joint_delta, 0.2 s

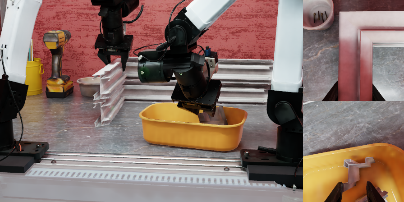R joints 76 88 45 -52 44 101, 168 -132 71, 65 -26 -71, -37 -93 -1, 33. L joints -27 111 91 -47 -13 -24, 424 125 131, 45 2 -89, -2 -100 -3, 37. Camera -870 -114 351, 96 10 -24, 10 -99 0

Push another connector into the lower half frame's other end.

R504493508478495502501 L501511510502499500463
